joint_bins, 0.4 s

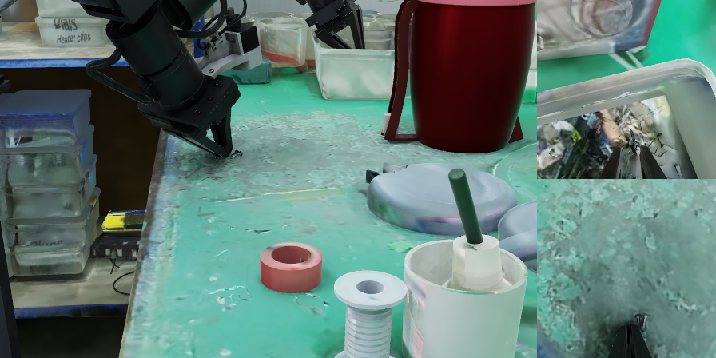R joints 41 125 80 -8 -3 -5, 392 46 14, 41 43 -81, 72 -69 0, 5. L joints 10 144 127 -43 17 25, 600 366 57, 50 -20 -84, -35 -94 1, 18. Camera 420 -713 256, 3 94 -35, 100 -4 -1

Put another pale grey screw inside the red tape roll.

128 128 129 127 128 128 7 128 128 131 126 128 128 49
